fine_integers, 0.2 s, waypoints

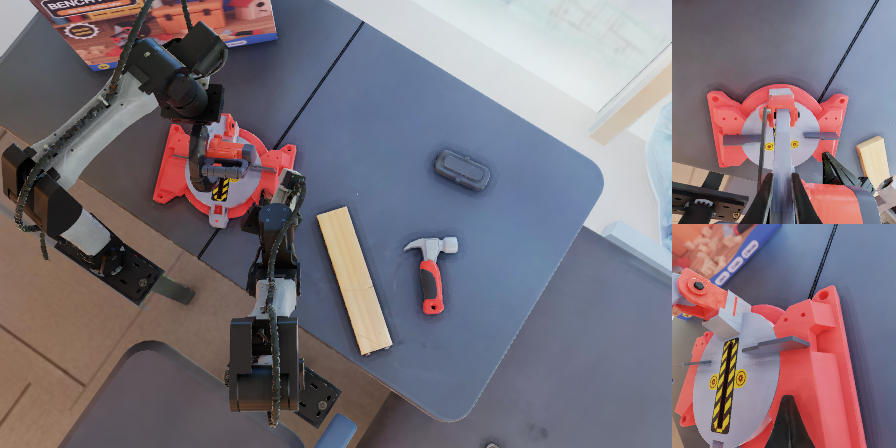R 270 17 57, 54 63 -56, 36 -78 -52, 0. L 313 154 189, 12 -7 -99, 44 -89 12, 15. Camera 75 -276 1355, 17 11 -98, 55 -83 0
26989,1732,5654,-23079,-2110,-8802,0,31267,15440,18903,29588,6954,1526,1500

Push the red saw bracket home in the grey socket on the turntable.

26634,1406,4888,-23381,-2090,-8489,0,31067,16118,18819,29556,6871,1502,0
